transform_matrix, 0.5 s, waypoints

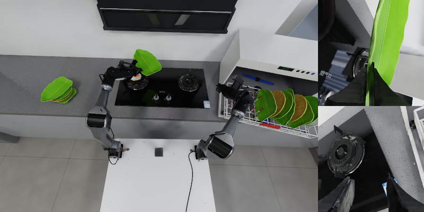R 313 -378 200, 72 7 -69, -34 -83 -44, 40. L 441 132 221, 61 -63 -48, 26 -41 87, 4. Camera -177 6 865, 48 0 -88, 1 -100 1
right matrix: 0.603 -0.340 0.722 0.313 -0.553 -0.830 0.070 -0.378 0.575 -0.441 -0.689 0.200; gripper: 0.040
left matrix: 0.745 0.263 0.612 0.441 0.661 -0.410 -0.628 0.132 0.086 0.873 -0.480 0.221; gripper: 0.004

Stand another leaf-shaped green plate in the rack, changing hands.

right matrix: 0.604 -0.356 0.714 0.312 -0.754 -0.546 0.366 -0.275 0.259 -0.759 -0.598 0.186
left matrix: 0.905 0.180 0.385 0.398 0.423 -0.471 -0.774 0.038 0.042 0.863 -0.503 0.201; gripper: 0.000
